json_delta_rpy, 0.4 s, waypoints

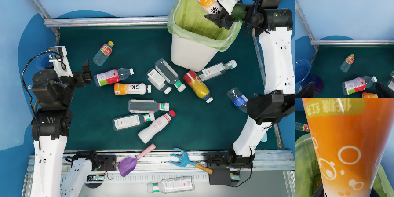R 543 -192 344, 61 64 -47, 80 -49 36, 50. L 339 311 332, 93 2 -36, 2 -100 0, 89. Camera 24 55 878, 31 0 -95, -2 -100 -1

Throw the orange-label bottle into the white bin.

{"right": {"position": {"x": 6.2, "y": -1.1, "z": 21.6}, "rotation": {"roll": 1.7, "pitch": -4.7, "yaw": 0.4}, "grip": 0.48}, "left": {"position": {"x": 0.0, "y": -0.1, "z": -0.1}, "grip": 1.00}}
